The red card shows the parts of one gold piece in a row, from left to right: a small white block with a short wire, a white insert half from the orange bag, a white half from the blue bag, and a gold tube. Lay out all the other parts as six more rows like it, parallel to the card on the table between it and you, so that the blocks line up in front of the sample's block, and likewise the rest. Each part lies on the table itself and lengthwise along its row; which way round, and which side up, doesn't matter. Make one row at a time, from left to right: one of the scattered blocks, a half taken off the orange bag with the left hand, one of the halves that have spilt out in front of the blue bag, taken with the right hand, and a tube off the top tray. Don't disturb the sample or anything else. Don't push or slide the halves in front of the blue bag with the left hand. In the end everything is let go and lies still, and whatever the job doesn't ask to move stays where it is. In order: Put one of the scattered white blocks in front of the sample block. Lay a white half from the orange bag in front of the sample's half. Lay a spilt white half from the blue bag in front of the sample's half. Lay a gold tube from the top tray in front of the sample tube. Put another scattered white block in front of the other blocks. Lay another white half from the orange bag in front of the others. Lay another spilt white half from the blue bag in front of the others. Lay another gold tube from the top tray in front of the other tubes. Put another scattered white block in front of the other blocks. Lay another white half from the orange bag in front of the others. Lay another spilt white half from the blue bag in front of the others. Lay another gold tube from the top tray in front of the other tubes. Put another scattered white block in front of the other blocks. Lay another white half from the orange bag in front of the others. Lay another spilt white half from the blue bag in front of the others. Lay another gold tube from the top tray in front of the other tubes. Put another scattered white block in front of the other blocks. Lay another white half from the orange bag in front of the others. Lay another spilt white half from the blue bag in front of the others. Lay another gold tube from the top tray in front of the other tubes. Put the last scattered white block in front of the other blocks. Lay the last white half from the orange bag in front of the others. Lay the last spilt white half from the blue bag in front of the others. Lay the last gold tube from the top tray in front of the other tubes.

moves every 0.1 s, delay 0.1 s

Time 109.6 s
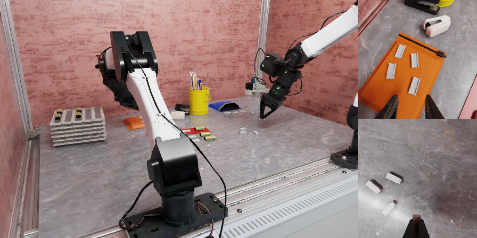C519 R581577483467591524559501581008 L464573494542572556579502439037

R500493502 L503498500
R500496501 L502498500
L502498500
R501502500 L501498500
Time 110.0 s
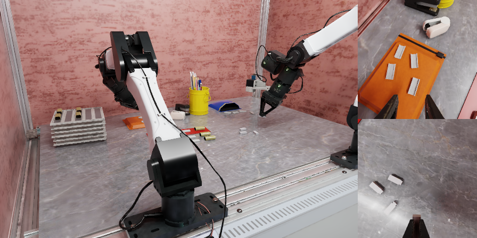C519 R581574484465590526559500581008 L464573494543571556579500439037

R501502500
R501502500
R501502500
R501502500
hold
R501502500
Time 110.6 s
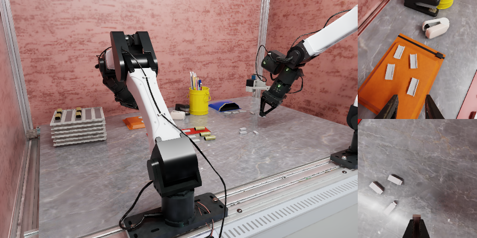C519 R581574484465590526559500581008 L465573494543571556579500439037

R501502499
R501502499
R501502499
hold
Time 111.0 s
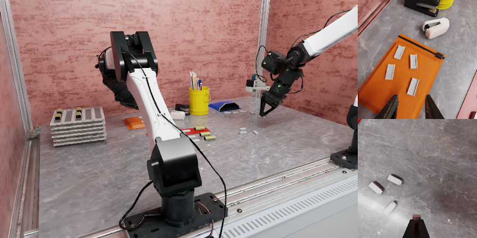C519 R581575484465590526559500581008 L465573494543571556579500439037

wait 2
R493501496499497499500
R485501491499494499500
R474501486500491500500
R464501482500488500500
R458499482500488500500
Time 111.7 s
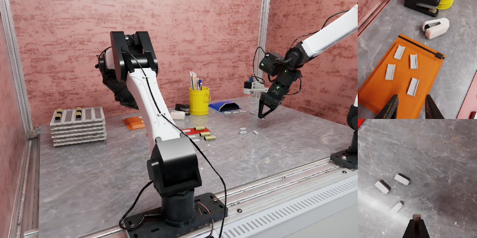C519 R577576480465591523554500584008 L465573494543571556579500439037

R455497485501489501500
R455496486501490502500
R456496485501491502500
R456497484500491501500
